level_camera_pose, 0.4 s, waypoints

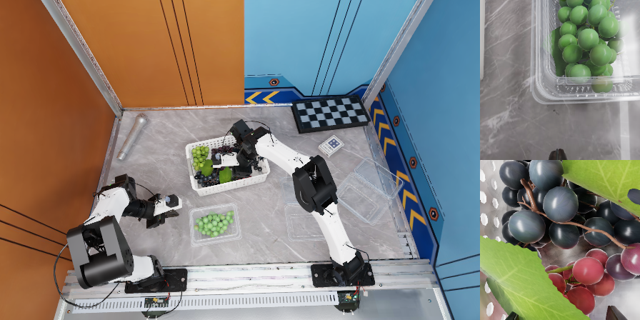R -41 924 481, -45 89 -9, -16 2 99, 55. L -238 898 305, 68 72 9, 13 0 -99, 0. Camera 976, -1 86 50, 100 1 0
R490731370455589491484502599055 L441724326568572509513500401000

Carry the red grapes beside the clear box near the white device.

R487736371455589492484500599054
